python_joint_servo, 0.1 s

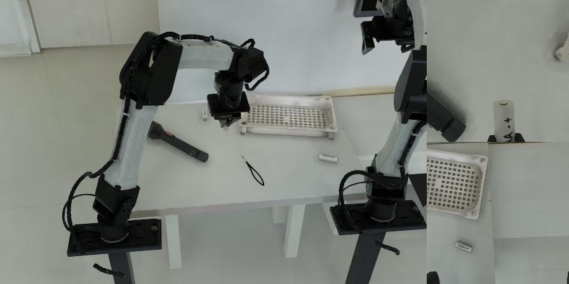R joints -13 76 97 -84 -5 -11, 268 -360 315, 46 -2 -89, -2 -100 1, 94. L joints -50 115 92 -60 -15 -55, 301 24 94, 28 7 -96, 12 -99 -4, 13. Camera -741 151 876, 77 -7 -63, -9 -100 0
right.servo_j([-0.235, 1.325, 1.698, -1.470, -0.089, -0.198])
right.gripper.move(0.094)
left.servo_j([-0.868, 2.013, 1.614, -1.043, -0.264, -0.964])
left.gripper.move(0.013)

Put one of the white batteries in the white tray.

left.servo_j([-0.853, 2.150, 1.846, -1.064, -0.216, -0.781])
left.gripper.move(0.000)
